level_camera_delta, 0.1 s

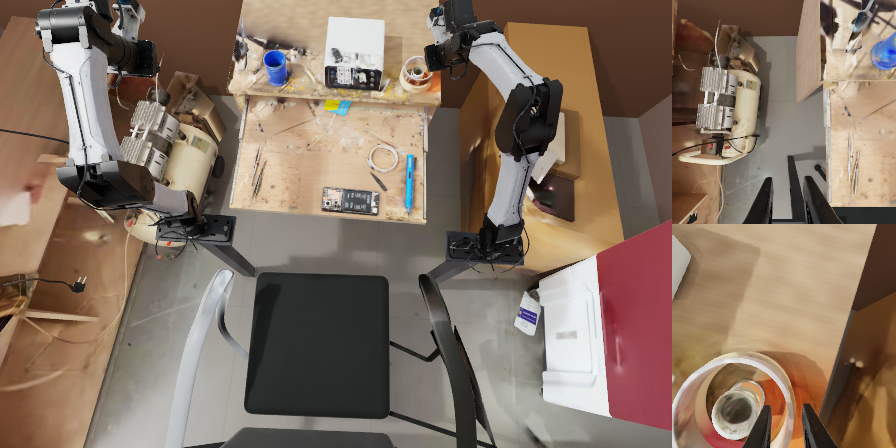R 285 843 751, -12 86 49, 96 -2 28, 23. L -404 667 573, 2 88 47, 100 1 -6, 23. Camera 985, 1 95 30, 100 -1 0

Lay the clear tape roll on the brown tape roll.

R500462493506499501501 L500500500500500500501
